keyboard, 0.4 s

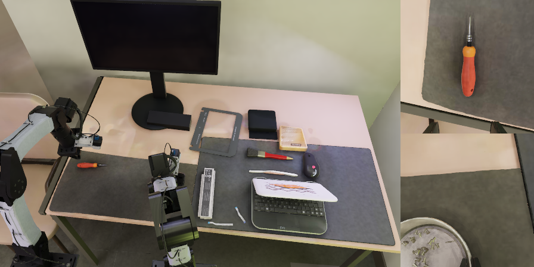R -99 1033 628, 15 79 60, 98 -2 -22, 4. L -458 958 696, 5 99 14, 5 14 -99, 41. Camera 1076, 0 77 63, 100 0 0

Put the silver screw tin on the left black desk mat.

R> d1 f19 x4
